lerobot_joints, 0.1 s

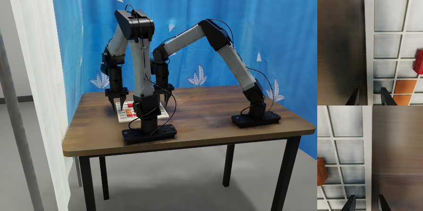R joints 54 128 97 -61 0 57, 247 107 25, -2 -2 -100, -5 -100 2, 31. L joints 18 98 54 -47 0 21, 258 316 22, -2 0 -100, -5 -100 0, 30. Camera -798 414 482, 89 -24 -39, -27 -96 0
{"right_j1.pos": 53.8, "right_j2.pos": 128.0, "right_j3.pos": 97.4, "right_j4.pos": -60.6, "right_j5.pos": -0.2, "right_j6.pos": 56.7, "right_grip.pos": 34, "left_j1.pos": 18.5, "left_j2.pos": 98.4, "left_j3.pos": 54.2, "left_j4.pos": -46.7, "left_j5.pos": -0.1, "left_j6.pos": 21.1, "left_grip.pos": 33}

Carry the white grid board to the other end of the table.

{"right_j1.pos": 53.8, "right_j2.pos": 128.6, "right_j3.pos": 96.7, "right_j4.pos": -59.6, "right_j5.pos": -0.2, "right_j6.pos": 56.8, "right_grip.pos": 33, "left_j1.pos": 18.7, "left_j2.pos": 99.2, "left_j3.pos": 53.4, "left_j4.pos": -45.3, "left_j5.pos": 0.0, "left_j6.pos": 21.2, "left_grip.pos": 33}
